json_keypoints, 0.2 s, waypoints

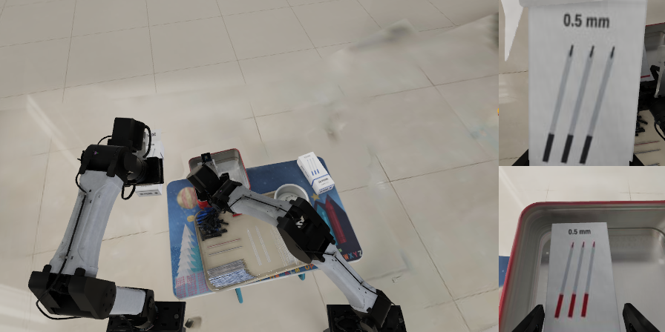R 423 156 53, 70 21 -68, 29 -96 0, 71. L 315 298 259, 42 4 -91, 12 -99 1, 62. Camera -124 13 966, 56 1 -83, 2 -100 0
{"right": {"points": [338.9, 131.5, 134.9, 409.7, 199.9, 52.7, 435.6, 113.1, 52.7]}, "left": {"points": [264.7, 293.0, 367.7, 320.0, 257.3, 259.3, 310.4, 338.5, 258.5]}}

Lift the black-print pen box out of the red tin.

{"right": {"points": [347.8, 118.5, 164.7, 416.7, 184.9, 80.4, 442.8, 102.7, 81.2]}, "left": {"points": [264.7, 293.1, 367.6, 317.6, 277.7, 259.1, 312.7, 318.2, 258.6]}}
